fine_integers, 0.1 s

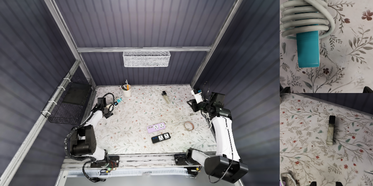R 327 -320 283, 73 33 -60, 41 -91 -1, 22. L 386 333 87, 52 5 -85, -70 -54 -47, 80. Camera -86 49 912, 63 -1 -78, -2 -100 -1
32668,-31968,28333,-25891,-5464,-12966,2177,38589,33335,8725,-24281,13117,-6518,7994

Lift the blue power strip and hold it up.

32624,-31774,28751,-25732,-5533,-13257,2200,40508,33361,11736,-23438,12758,-7796,8020
